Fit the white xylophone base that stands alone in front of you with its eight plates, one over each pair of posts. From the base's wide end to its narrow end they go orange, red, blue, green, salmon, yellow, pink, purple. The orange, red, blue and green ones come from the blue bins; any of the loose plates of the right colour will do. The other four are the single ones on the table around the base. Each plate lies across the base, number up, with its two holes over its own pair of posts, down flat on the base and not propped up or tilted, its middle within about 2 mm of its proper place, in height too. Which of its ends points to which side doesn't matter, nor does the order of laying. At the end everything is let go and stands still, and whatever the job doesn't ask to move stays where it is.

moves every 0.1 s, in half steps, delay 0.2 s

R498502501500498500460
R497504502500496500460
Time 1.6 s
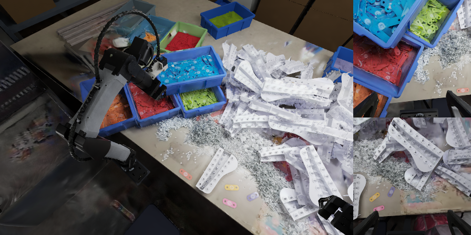C560 R612631253531587539578500438093 L477634362530588536578499437093

R491512504500486500464
R486518508498478501484
R475528513498462501492
R464532519500450500500
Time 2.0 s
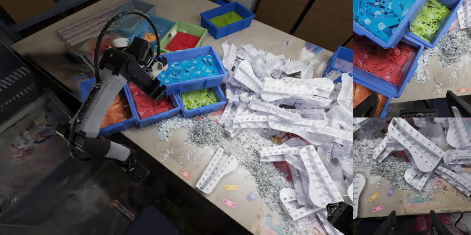C560 R612632253530587539579500439043 L477634362530588536578499437093

R455542523503436500500
R449544528504426499500
R444546532504418499500
R442548536506412498500
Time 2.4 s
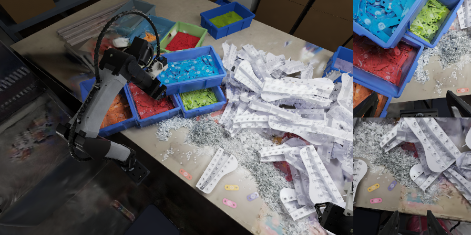C560 R608640255519589541591501458039 L477634362530588536578499437093

R439550535506410498500
R436554538504408499500
R436558538503408500500
R436560535503408500500
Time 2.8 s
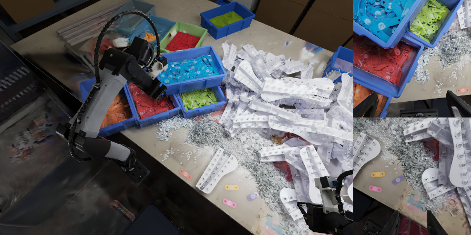C560 R601649258501590544600501495039 L477634362530588536578499437093

R437562532501408502500
R437560529501408502500
R436560528502410503500
R436562525502410503500
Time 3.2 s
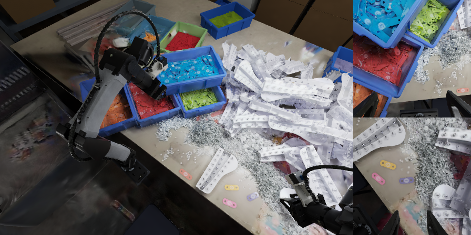C560 R593660264481591538590500543039 L477634362530588536578499437093

R434562522502412503500
R435562520502412503500
R436562518501412504500
R438562516501414504500
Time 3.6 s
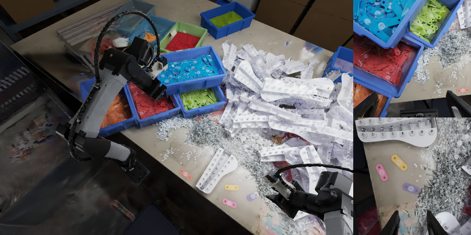C560 R585671269469591526563500578039 L477634362530588536578499437093

R441562514500416503500
R443560510498420501500
R446562508497432502500
R449566508496446501500
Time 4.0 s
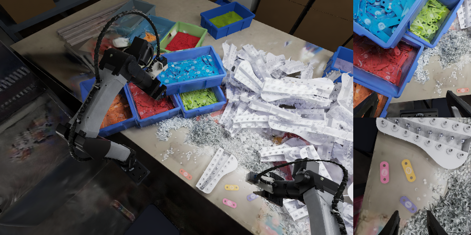C560 R578680273462591513531499595039 L477634362530588536578499437093

R458560504497464502500
R463554500495478504500
R474536495495488504500
R481524492494494502500
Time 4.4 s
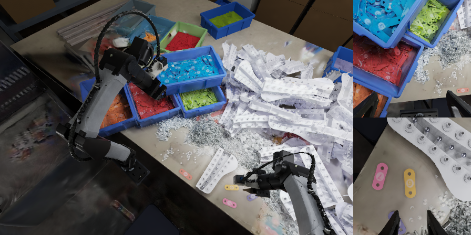C560 R571690277460592503505498600039 L477634362530588536578499437093

R486512488492496503500
R488508484491498504500
R487506480489498506500
R486506478488498507500
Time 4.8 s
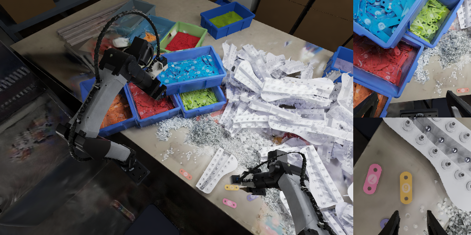C560 R570693279461592504502496600039 L477634362530588536578499437093

R486506478488498507500
R486504478488498507500
R486504478488498507500
R486504478488498507500
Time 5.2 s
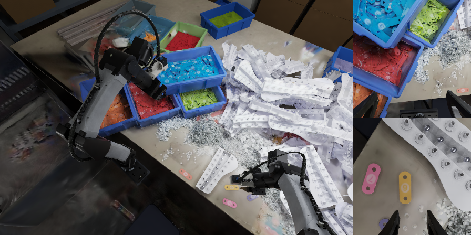C560 R570693279461592504502496600039 L477634362530588536578499437093

R486504478489498506500
R486504478489498506500
R486502478489498506500
R487502475488498507500
R487502475488498507500
R487502475488498507500
R487502475488498507500
R487502475488498507500
R486502478489498506500
R488502481491498504500
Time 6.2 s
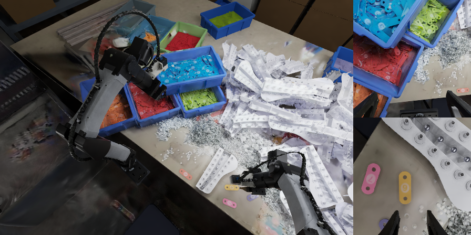C560 R569693278461592504501496600039 L477634362530588536578499437093

R490502487494500505500
R493502490
R493502490
R494502492
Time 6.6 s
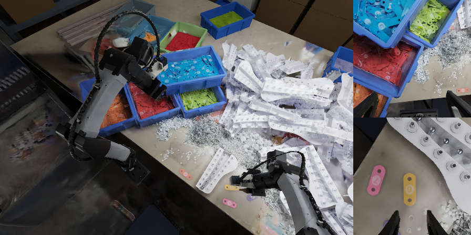C560 R569694277460592501501499600039 L477634362530588536578499437093

R492500493
R494500495
R494500495
R490514493
R486532491
R483546490
R484548499
R489542508
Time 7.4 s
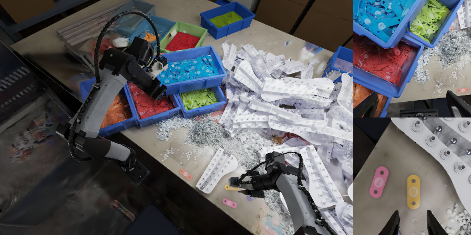C560 R568696275460591499501502600039 L477634362530588536578499437093

R492534513
R494530512
R496528511
R494528509
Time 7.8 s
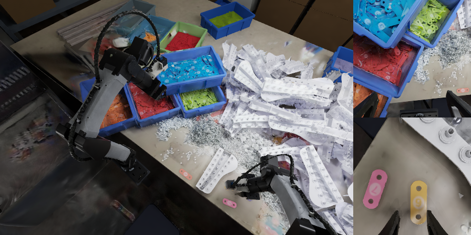C560 R566703274459591497499503600039 L477634362530588536578499437093

R496526508
R496526505
R498524501
R499522498
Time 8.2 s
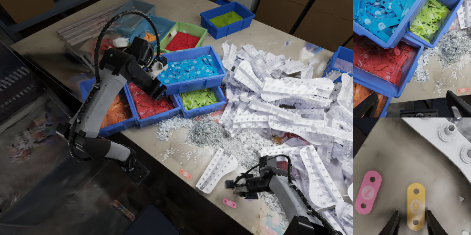C560 R566705275458591500500500600039 L477634362530588536578499437093

R499522498
R499520496
R499516496
R499514496499502498495
R499512496499502498495
R499512496498502497492
R502512496498502497492
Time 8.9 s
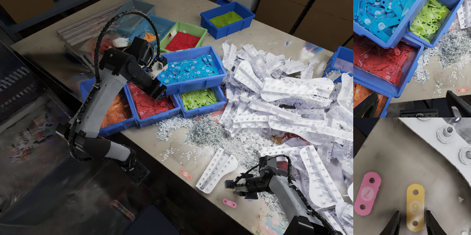C560 R565705275458591500500500600036 L477634362530588536578499437093

R502512496498502497492
R502512496498502497492
R503512498498502497492
R503512498498502497492
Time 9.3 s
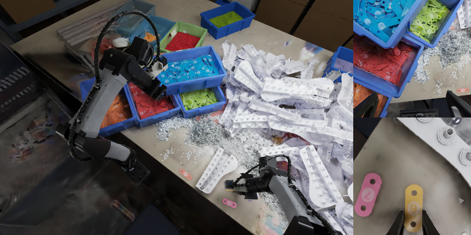C560 R565705274457590500500500600024 L477634362530588536578499437093

R503512498498502497495
R503512498498502497495
R503512498498502497506
R503512498
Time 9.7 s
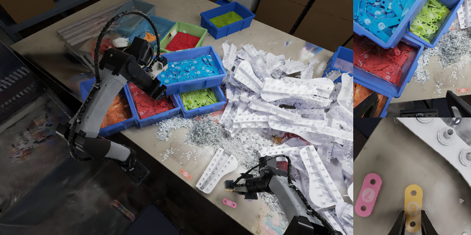C560 R565705274457590500500500600023 L477634362530588536578499437093

R503512498
R503512498
R500500500500500500500
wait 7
R500496500
R500494500
R500482500
R500472500
R500450500
R500428503
R499400508
R496378505504504499500
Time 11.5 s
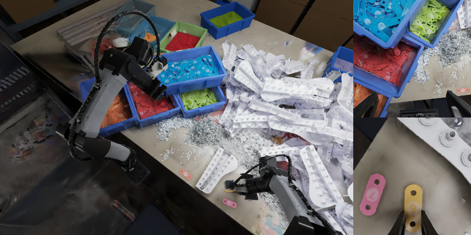C560 R565703274457590498500503600023 L477634362530588536578499437093

R468394511503520500500
R442418516500538500500
R417452522497554502500
R409474532497566502500
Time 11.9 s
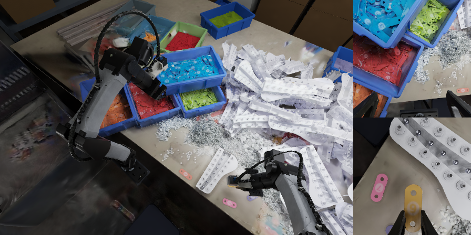C560 R564690277459591502503499600023 L477634362530588536578499437093

R415486543500574503500
R423488554504576502500
R442498556508566501500
R455510551511558502500
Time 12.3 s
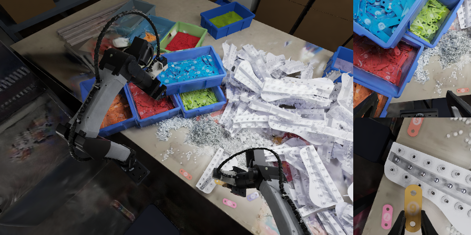C560 R547689279461592508531505595023 L477634362530588536578499437093

R474516542511542502500
R486514538513530500500
R495500536514518502500
R498496531514512502500
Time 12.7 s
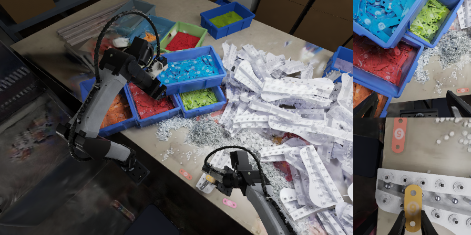C560 R541694281465593513548506587023 L477634362530588536578499437093

R498492524512508503500
R497492520510504503500
R496488518508504501500
R498488517508502501500
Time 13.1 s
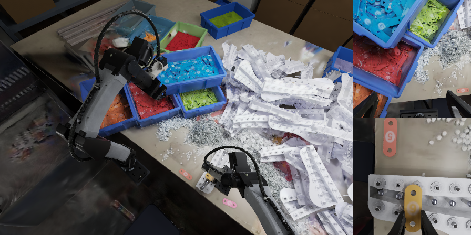C560 R540695283466592517553504585023 L477634362530588536578499437093

R498488517508502501500
R498486517508502501500
R498486517508502501500
R498488517508502501500
R498488517508502501500
R498488517508502501500
R498486517508502501500
R498488517508502501500
R496488515508502501500
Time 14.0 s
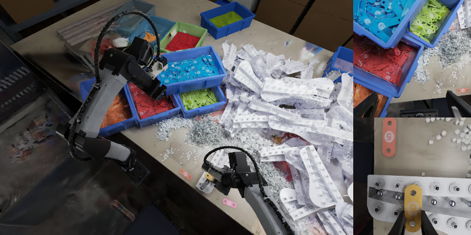C560 R540695283466592518553503585023 L477634362530588536578499437093

R498488514507502502500
R497488512507500502500
R497488512507500502500
R497488512507500502500
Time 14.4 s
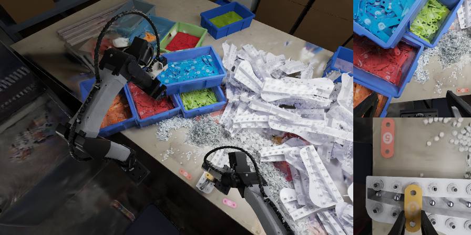C560 R540695284466592519554503584023 L477634362530588536578499437093

R497488512507500502500
R497488512507500502500
R497488512507500502500
R497488510507500502500
R497490510
R498490507
R498490504
R498492504
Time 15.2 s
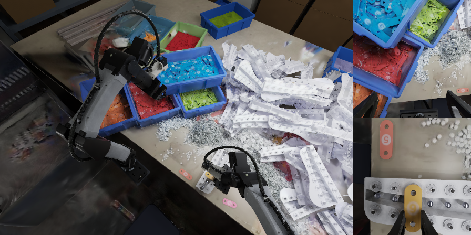C560 R540695285466592520554502584023 L477634362530588536578499437093

R498490504
R495494504503502500500
R494498502
R494498502
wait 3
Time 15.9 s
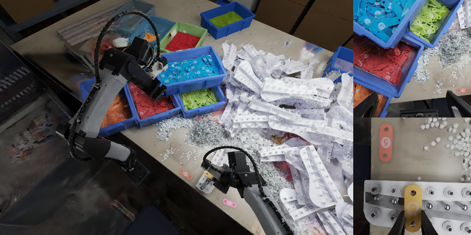C560 R540695285466592521554501584023 L477634362530588536578499437093

hold
hold
hold
R500496500
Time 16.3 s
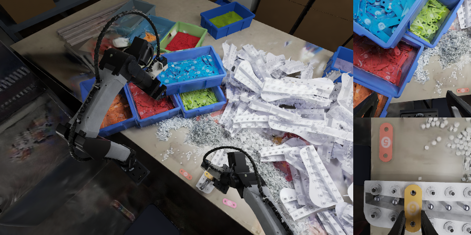C560 R539695285466592521554501584023 L477634362530588536578499437093

R500498500503502500500
R499500498
hold
hold
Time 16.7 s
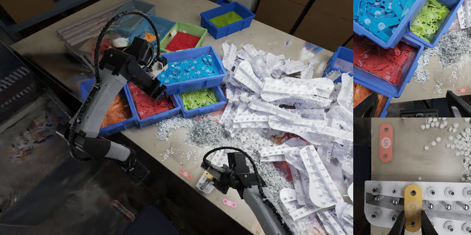C560 R539695285466591522555501584023 L477634362530588536578499437093

hold
hold
hold
hold
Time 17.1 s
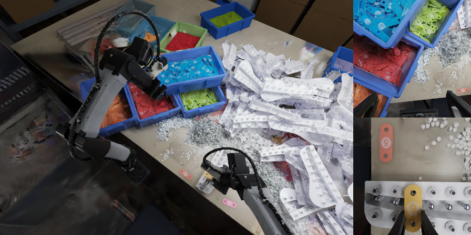C560 R539695285466591522555501583023 L477634362530588536578499437093

hold
R504502502498502501500
R505502504
R505504504
R504508502497502500500
R503510500
R503512500494500499500
R503512500
R504510499
R506510501
R506510501
R503510500
R503510500
R503510500
R506510501
R506510501
R503508500
R501506502
R501506502
R502506503
R502506503
R502504503
R501502504
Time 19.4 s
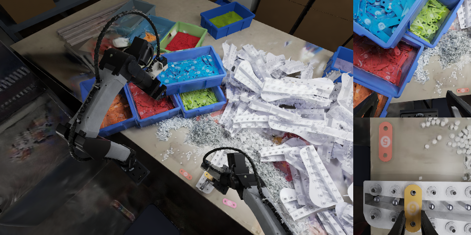C560 R539696285466592521555501583023 L477634362530588536578499437093

R501500504
R501500504
R501500504
R501500504
R501500504
R501500504
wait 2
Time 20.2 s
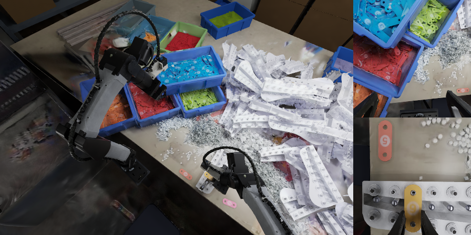C560 R539696285466592520555502583023 L477634362530588536578499437093

hold
hold
R500500500501500502514
R500500500501500502507
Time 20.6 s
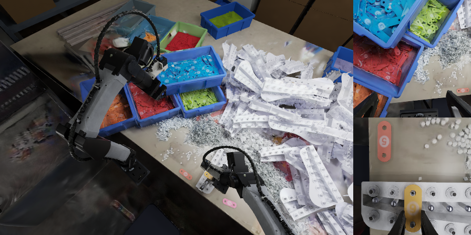C560 R539697285466592520555502583023 L477634362530588536578499437093

hold
hold
hold
hold
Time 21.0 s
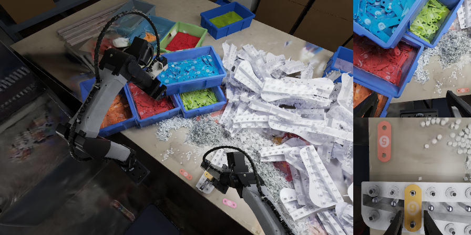C560 R539697285466592520555502583030 L477634362530588536578499437093

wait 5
R499498498
R499496498
R500488500
R498478501
R498460501
R500442503
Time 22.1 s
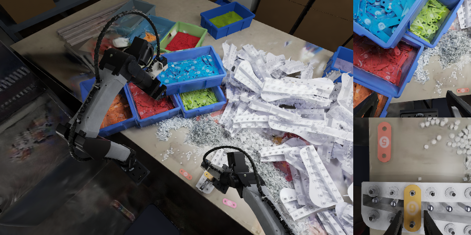C560 R539696285466592520555503583030 L477634362530588536578499437093

R515438486504494499508
R531442465504490499508
R552460436502482499505
R564480415499474498500
